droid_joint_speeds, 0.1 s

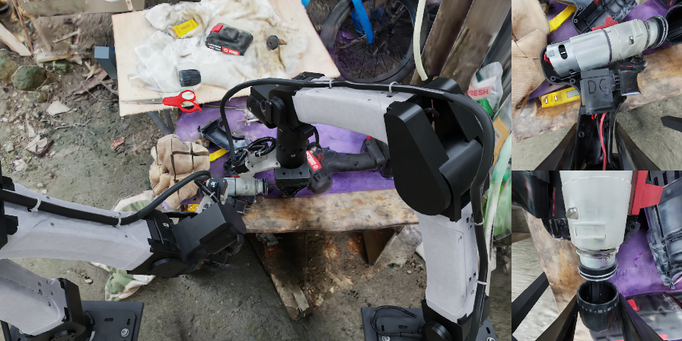R joints 39 121 90 -62 0 -54, 298 -65 42, -3 -2 -100, 100 6 -3, 45. L joints -64 87 30 -7 -28 -41, 198 85 23, 60 -15 -78, -28 -96 -2, 43. Camera -117 -5 703, 56 1 -83, 2 -100 0

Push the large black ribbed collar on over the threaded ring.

[0.00, -0.02, -0.02, 0.02, 0.00, -0.01, 1.00, 0.00, 0.00, 0.00, 0.00, 0.00, 0.00, 1.00]
